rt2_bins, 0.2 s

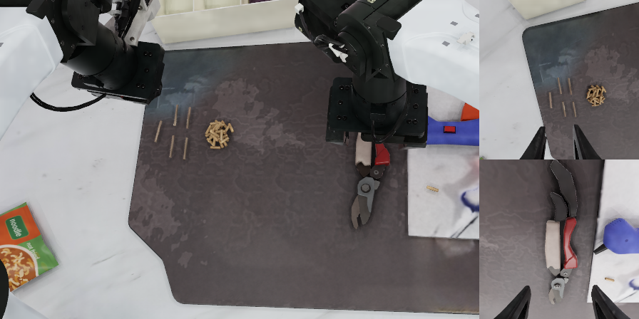R 316 -17 72, 1 2 -100, -8 -100 -2, 64. L 369 274 124, 25 -5 -97, -20 -98 0, 27. Camera 10 11 719, 39 20 -90, 7 -98 -18

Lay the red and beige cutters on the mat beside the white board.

0 128 129 119 127 128 128 77 128 128 128 128 128 128 177
